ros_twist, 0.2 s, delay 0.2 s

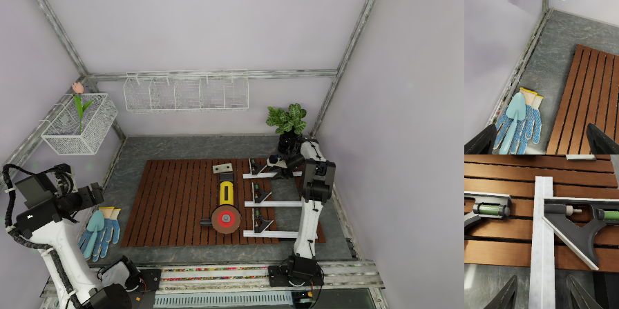R 431 -278 46, -2 71 -71, 100 5 2, 53. L 217 426 270, 66 23 -72, 34 -94 0, 94. Camera -123 -64 883, 63 -2 -77, -3 -100 0

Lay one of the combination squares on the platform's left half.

right_twist: {linear: {x: 0.001, y: 0.000, z: -0.002}, angular: {x: 0.00, y: 0.00, z: 0.00}}
right_gripper: {position: 0.053}
left_twist: {linear: {x: 0.000, y: 0.000, z: 0.000}, angular: {x: 0.00, y: 0.00, z: 0.00}}
left_gripper: {position: 0.094}
